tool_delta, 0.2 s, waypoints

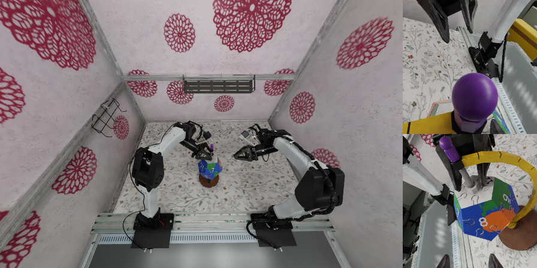R 178 555 311, -94 31 -13, 15 73 66, 36. L 48 572 322, 85 32 -42, -27 -42 -87, 42. Camera 799, 0 77 64, 100 0 0

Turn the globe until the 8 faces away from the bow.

R500500500500500500500 L501500487504498500501
